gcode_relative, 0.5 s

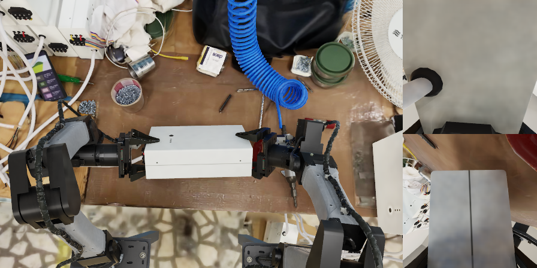R 283 -108 99, 23 85 -47, -82 -8 -56, 78. L 254 115 126, 6 -99 -13, 82 -3 58, 78. Camera 107 -10 953, 24 1 -97, 4 -100 0

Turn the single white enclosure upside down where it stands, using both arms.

T1 G91 G1 X-23.8 Y-12.9 Z13.4 A3.6 B-27.9 C9.5 S72.9
T2 G91 G1 X-25.9 Y-11.8 Z2.9 A0.9 B-28.1 C-4.4 S72.4
